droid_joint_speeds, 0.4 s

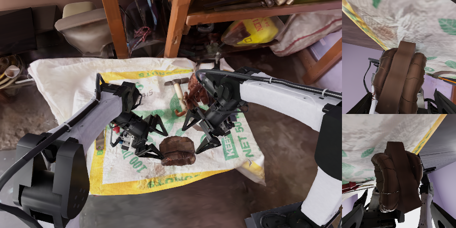R joints 22 114 86 -63 -48 107, 292 -53 112, -31 69 -66, -95 -18 25, 91. L joints -24 126 98 -73 49 -98, 300 40 91, -41 -63 -66, 91 -29 -29, 90. Camera 73 58 679, 49 -10 -87, -20 -98 0

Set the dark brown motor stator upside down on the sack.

[0.00, -0.01, -0.02, 0.01, 0.01, 0.00, 0.00, -0.01, 0.00, 0.00, 0.01, 0.00, 0.00, 0.01]
